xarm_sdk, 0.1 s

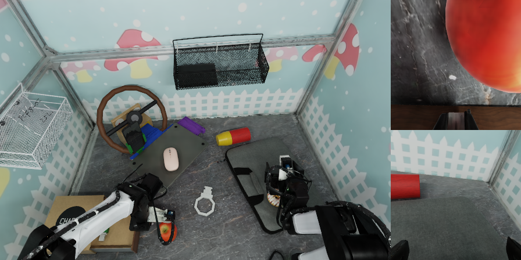R 366 -333 117, 98 -13 -17, -10 -98 18, 92. L 193 211 47, 1 10 -99, -100 3 0, 16. Camera -50 1 861, 64 0 -77, -4 -100 -3
right.set_servo_cartesian([365.5, -333.1, 117.1, 133.3, -75.5, 39.8])
right.set_gripper_position(850)
left.set_servo_cartesian([193.5, 210.9, 46.8, -179.9, 5.9, -92.0])
left.set_gripper_position(147)

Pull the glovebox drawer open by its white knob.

right.set_servo_cartesian([365.6, -333.1, 117.2, 133.2, -75.5, 39.8])
left.set_servo_cartesian([195.6, 186.5, 48.6, -179.5, 2.8, -90.9])
left.set_gripper_position(0)
